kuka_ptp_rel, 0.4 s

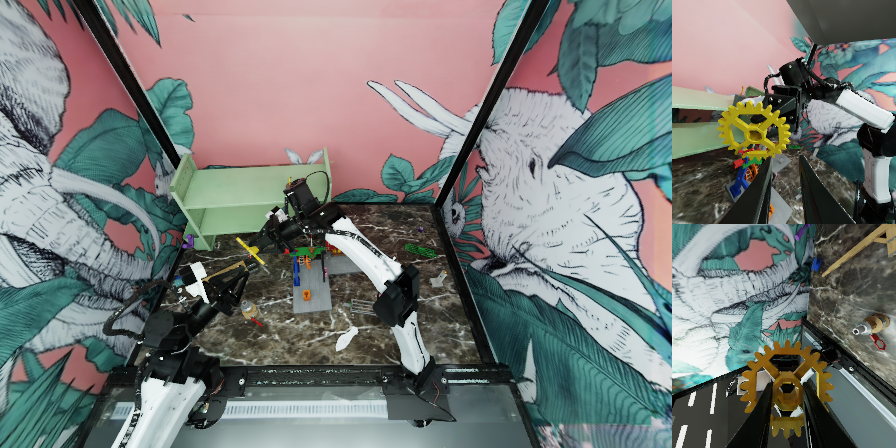R joints 44 121 129 -49 -55 65, 277 156 320, -26 88 -39, -8 -42 -90, 28. L joints -11 15 18 12 31 -28, 197 177 317, 72 -66 23, -69 -63 35, 25. Camera -106 -46 891, 63 -2 -77, -1 -100 2

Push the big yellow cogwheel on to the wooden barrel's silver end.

R: GRIP(0.0)
L: PTP_REL {A1 0.12, A2 0.12, A3 0.41, A4 -0.94, A5 -0.50, A6 0.28}
L: GRIP(24.2)
